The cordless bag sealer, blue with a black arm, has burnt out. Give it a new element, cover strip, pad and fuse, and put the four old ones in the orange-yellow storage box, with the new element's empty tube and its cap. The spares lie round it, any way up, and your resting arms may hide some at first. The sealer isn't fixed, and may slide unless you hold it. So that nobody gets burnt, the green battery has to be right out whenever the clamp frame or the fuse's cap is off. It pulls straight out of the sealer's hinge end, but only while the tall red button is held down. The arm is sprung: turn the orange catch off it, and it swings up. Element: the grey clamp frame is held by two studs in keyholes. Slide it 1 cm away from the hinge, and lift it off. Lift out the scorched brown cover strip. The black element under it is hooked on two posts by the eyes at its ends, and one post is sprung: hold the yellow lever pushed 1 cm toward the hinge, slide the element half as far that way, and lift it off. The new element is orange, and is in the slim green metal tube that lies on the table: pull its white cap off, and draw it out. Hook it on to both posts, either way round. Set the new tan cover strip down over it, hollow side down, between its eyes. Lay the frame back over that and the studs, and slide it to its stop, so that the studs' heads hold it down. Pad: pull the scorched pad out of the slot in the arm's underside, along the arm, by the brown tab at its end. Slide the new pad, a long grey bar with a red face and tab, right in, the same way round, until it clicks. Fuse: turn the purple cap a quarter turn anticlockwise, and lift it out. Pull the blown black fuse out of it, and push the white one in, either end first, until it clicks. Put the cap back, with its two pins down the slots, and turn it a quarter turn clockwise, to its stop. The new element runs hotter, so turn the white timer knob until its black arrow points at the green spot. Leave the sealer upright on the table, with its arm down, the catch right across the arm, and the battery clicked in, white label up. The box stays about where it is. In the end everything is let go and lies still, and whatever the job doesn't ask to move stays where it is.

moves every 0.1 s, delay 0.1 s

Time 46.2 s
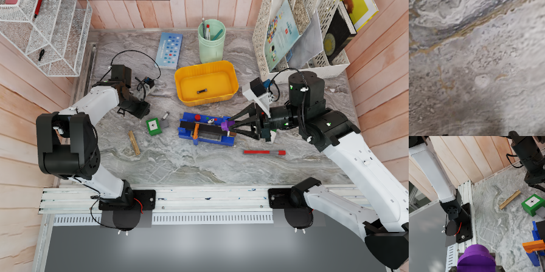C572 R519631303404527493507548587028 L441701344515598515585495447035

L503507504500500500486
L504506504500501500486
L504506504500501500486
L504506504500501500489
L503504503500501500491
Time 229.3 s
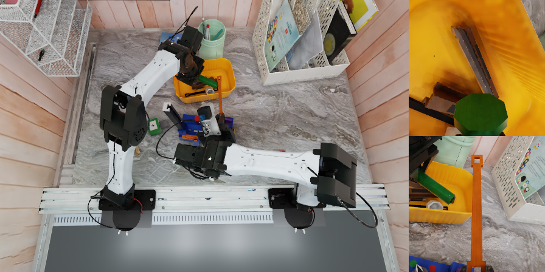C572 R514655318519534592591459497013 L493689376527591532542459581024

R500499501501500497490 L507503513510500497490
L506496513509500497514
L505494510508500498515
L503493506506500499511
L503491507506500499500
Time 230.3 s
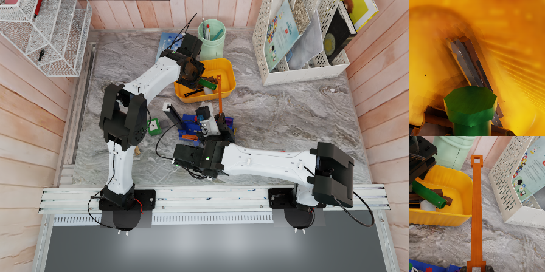C572 R514654319519532593590457496013 L494692377529589536541455579037

L502439502505504501500
L509419498512513499500
L511412488515521499500
L508421464514530501500
L509429450514536502500
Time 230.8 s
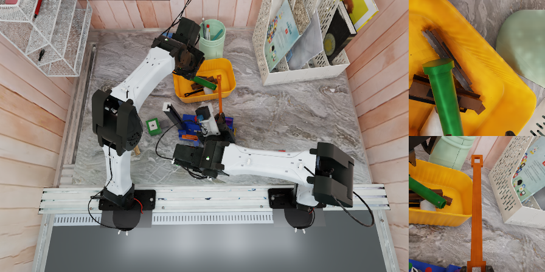C572 R514654319519532593590456496013 L495667377534584542552446566037

L508445433509541505500
L508457425505543508500
L514465424501543510500
L519470422499543511500
L523472430499538509500
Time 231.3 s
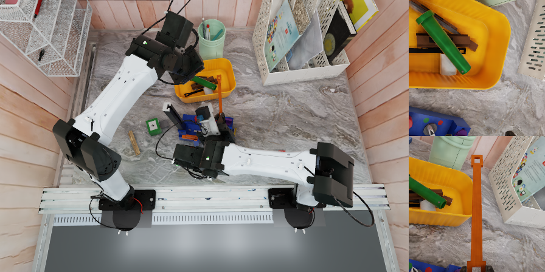C572 R514654319519532593590456496013 L499648351545584531580447528037

L524468439501533506500
L517472455501525504500
L511477467501518502500
L504486479500511501500
L502493486499506500500
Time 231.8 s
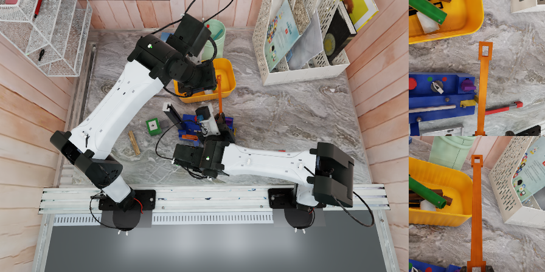C572 R514654319519532593590457496013 L507639335547586518588452500037

L501494491499504499500
L502493493499503499500
L502493494
L502492495
L502494496
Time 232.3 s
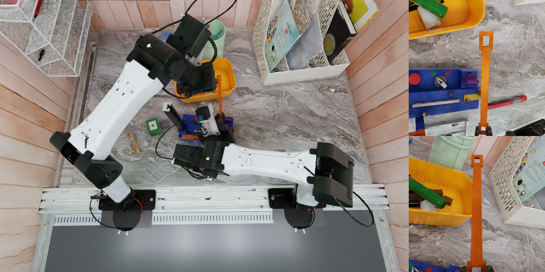C572 R514654319519532593590457496013 L506639334547587517588453499037

L502497497
L502499498
L501500499
hold
hold
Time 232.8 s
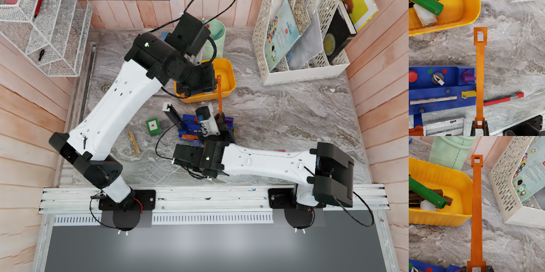C572 R514654319519532593590457496013 L507638333548586516588452498037

hold
L506506505502499499500
L512511509504499497500
L514517511504499497505
L514518512505498498505
L513514512505497497500
L513514513506496497500
